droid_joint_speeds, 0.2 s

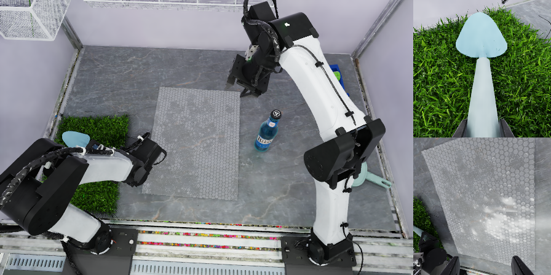R joints 27 124 135 -85 -17 42, 391 -53 222, 10 38 -92, -20 -90 -39, 50. L joints -28 94 27 -20 -60 -89, 243 341 32, 42 76 -50, 88 -48 3, 28. Camera -32 6 790, 43 2 -90, 5 -100 0

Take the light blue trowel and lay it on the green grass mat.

[0.00, 0.00, 0.00, 0.00, 0.00, 0.00, 0.47, 0.00, -0.02, 0.00, 0.01, 0.01, 0.02, 1.00]
